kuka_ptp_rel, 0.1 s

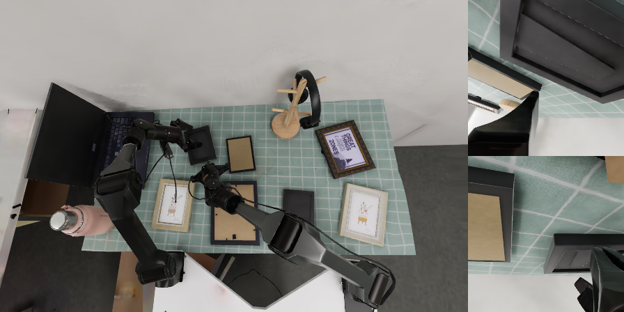R joints 63 144 -113 -42 35 -110, 352 193 45, 58 26 -77, -38 93 2, 0. L joints 13 135 -94 -51 63 -86, 470 261 54, 18 -67 -72, 81 51 -27, 96. Camera 153 8 893, 27 10 -96, 4 -100 -9

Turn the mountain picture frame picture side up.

L: PTP_REL {A1 -0.20, A2 0.55, A3 -1.03, A4 0.11, A5 0.17, A6 -0.52}
L: GRIP(97.4)
